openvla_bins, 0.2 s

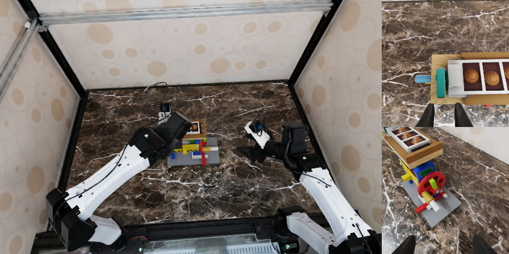R 197 57 828, -69 -15 71, 60 -67 43, 61. L -82 26 796, -5 -16 99, 100 -4 5, 24. Camera 927, 0 -54 -84

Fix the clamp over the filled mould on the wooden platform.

128 128 128 128 128 128 168 127 127 131 130 128 127 64
